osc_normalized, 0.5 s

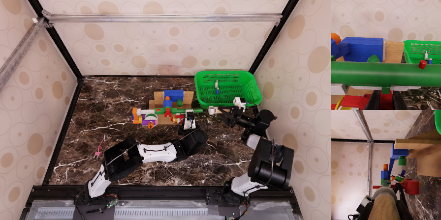R 347 -273 212, 48 87 0, 1 0 -100, 29. L 342 -122 169, 99 1 -12, 2 -100 3, 15. Camera -89 -15 912, 53 0 -85, 0 -100 0

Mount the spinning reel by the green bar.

[0.000, 0.000, 0.000, 0.000, 0.000, 0.000, 1.00, 0.006, 0.080, -0.001, 0.005, -0.004, 0.016, 1.00]
